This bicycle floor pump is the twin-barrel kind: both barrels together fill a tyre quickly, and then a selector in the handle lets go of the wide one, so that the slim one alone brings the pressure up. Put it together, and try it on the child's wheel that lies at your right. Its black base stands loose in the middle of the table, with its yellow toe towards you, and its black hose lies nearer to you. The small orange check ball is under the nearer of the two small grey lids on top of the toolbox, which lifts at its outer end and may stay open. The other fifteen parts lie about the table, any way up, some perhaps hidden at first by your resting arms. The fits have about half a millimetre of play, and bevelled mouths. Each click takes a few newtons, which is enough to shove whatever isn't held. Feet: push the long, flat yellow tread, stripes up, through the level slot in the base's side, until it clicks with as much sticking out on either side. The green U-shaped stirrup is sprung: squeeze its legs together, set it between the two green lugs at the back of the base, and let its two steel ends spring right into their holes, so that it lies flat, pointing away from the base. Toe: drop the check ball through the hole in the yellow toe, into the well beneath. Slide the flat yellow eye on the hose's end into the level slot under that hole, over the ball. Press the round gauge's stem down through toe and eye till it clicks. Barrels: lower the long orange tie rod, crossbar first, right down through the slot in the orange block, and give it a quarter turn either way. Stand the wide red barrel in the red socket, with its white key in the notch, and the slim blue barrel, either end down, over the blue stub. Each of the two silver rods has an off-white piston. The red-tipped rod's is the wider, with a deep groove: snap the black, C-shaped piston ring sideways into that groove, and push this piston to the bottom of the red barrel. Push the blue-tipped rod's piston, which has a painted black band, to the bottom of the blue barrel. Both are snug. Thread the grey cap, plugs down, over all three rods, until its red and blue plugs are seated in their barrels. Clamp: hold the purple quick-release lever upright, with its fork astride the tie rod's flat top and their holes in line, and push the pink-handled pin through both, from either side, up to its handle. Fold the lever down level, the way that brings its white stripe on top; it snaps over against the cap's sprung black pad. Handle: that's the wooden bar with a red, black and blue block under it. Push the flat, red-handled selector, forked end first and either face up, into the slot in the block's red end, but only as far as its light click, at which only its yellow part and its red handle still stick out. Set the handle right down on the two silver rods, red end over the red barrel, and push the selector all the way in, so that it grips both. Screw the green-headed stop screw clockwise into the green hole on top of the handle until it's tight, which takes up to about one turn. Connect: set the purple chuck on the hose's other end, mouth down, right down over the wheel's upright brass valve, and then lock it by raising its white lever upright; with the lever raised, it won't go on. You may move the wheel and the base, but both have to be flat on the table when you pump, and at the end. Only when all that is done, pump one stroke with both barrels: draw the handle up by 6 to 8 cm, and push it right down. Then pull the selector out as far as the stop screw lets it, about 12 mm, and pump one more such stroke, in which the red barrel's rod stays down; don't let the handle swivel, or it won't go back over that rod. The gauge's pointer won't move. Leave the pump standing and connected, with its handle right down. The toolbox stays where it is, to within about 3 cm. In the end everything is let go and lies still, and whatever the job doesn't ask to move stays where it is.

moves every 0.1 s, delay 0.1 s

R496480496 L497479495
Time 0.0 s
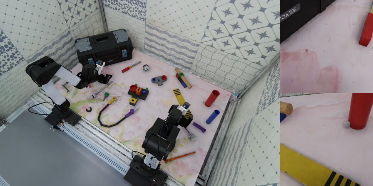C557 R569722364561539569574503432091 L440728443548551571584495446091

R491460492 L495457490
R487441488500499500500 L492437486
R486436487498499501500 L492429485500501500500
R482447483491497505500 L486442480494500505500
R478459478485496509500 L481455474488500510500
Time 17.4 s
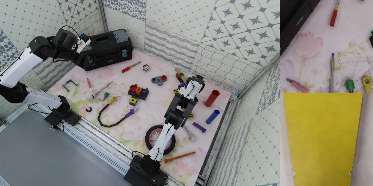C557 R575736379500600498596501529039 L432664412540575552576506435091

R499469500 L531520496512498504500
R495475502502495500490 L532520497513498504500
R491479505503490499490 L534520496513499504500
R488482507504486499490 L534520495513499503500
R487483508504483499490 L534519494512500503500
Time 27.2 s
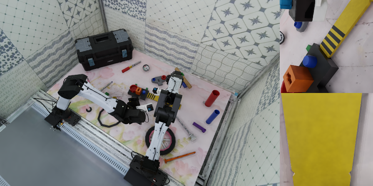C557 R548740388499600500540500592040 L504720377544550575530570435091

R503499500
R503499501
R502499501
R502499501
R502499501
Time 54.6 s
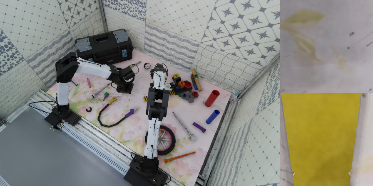C557 R528740400501600501527501404039 L483736405532594508593470477000

R494500500499506501490
R494501499499506501490
R494500499499506501490
R494501499499507501490
R494500499499507501490
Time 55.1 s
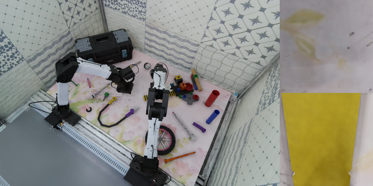C557 R528740400501600501518501402039 L483736405532594508593470477000

R494500499499507501490
R494500498499506501490
R494500498499506501490
R493500499499506501490
R493500499499506501490
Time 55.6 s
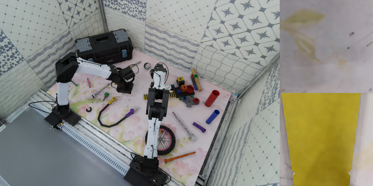C557 R529740401501600501509501400039 L483736405532594508593470477000

R493500499499506501490
R492500499499506502490
R492500499499506502490
R491500499499506502490
R491500498499505502490
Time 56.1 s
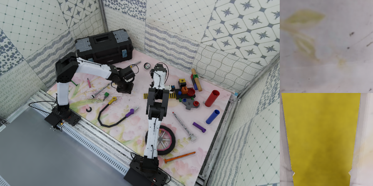C557 R529740401501600501500501400039 L483736405532594508593470477000

R491500499499505502490
R491500499499505502490
R490500499499506502490
R490500499499506502490
R490500499499506502490
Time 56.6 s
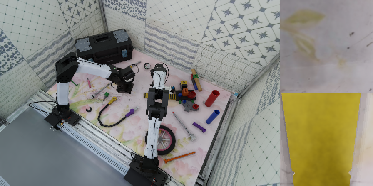C557 R529740401501600501491502400040 L483736405532594508593470477000

R489500499499505502490
R489500499499505502490
R489500499499505502490
R489500499499506502490
R489500499499506502490
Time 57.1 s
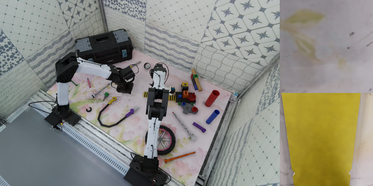C557 R528740401502600501483502401040 L483736405532594508593470477000

R489500499499506502490
R489500499499505502490
R489500499499505502490
R489500499499505502490
R489500499499505502490
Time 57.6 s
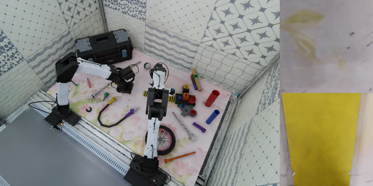C557 R528740401502600501474502403039 L483736405532594508593470477000

R489500500499505502490
R489500500499505502490
R489500499499503502490
R489500499
R489500499
